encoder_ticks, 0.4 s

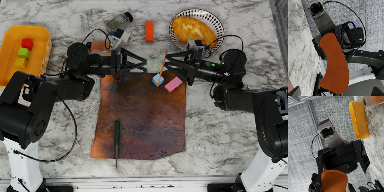R joints 9 109 43 67 -63 107, 380 -88 171, 30 96 -1, -27 8 -96, 28. L joints -21 123 59 71 72 -88, 362 -10 172, -6 -100 4, -16 5 99, 82. Camera 4 3 863, 36 -2 -93, -1 -100 2
2152,3286,2537,2808,1328,3266,28,1807,3446,2725,2860,2862,1041,82

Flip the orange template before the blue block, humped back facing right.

2153,3286,2537,2800,1330,3262,0,1791,3447,2740,2860,2831,1067,85
